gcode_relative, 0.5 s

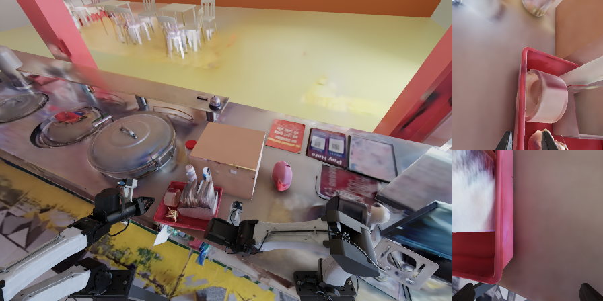R 167 -46 82, 52 25 -82, -17 -91 -38, 89. L 278 271 111, 68 -45 -58, -14 -85 50, 26. Camera -108 -70 836, 68 2 -74, 0 -100 -2

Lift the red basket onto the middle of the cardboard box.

T1 G91 G1 X0.1 Y0.1 Z0.1 A-0.1 B-0.3 C0.0 S89.9
T2 G91 G1 X-0.5 Y-0.1 Z-0.4 A0.1 B-0.2 C0.0 S25.8
